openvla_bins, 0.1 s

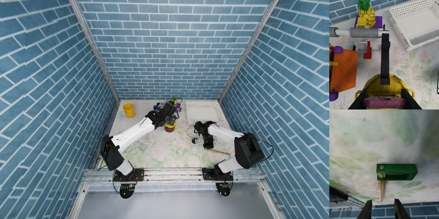R 346 284 824, 38 68 63, 25 -73 64, 33. L 40 59 764, 30 0 95, 91 29 -29, 48. Camera 864, 1 -65 -76

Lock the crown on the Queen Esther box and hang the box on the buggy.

128 128 128 128 128 128 92 128 127 130 132 128 128 101
